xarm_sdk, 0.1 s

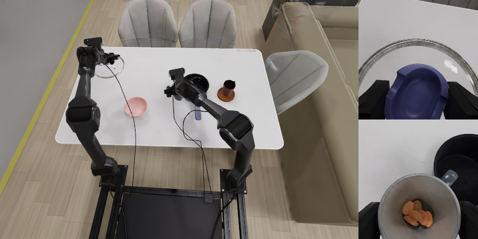R 398 -13 190, 59 15 -79, 26 -97 1, 69. L 507 359 265, 64 10 -76, 16 -99 0, 52. Camera -193 -46 955, 48 3 -88, 4 -100 -1
right.set_servo_cartesian([397.6, -13.0, 189.6, 179.0, -37.6, 15.5])
right.set_gripper_position(729)
left.set_servo_cartesian([506.6, 359.3, 264.7, 179.7, -40.1, 9.5])
left.set_gripper_position(545)

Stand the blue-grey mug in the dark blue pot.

right.set_servo_cartesian([426.4, -29.8, 189.5, 179.6, -37.3, 16.5])
right.set_gripper_position(298)
left.set_servo_cartesian([507.1, 357.2, 265.4, 180.0, -40.1, 9.1])
left.set_gripper_position(117)
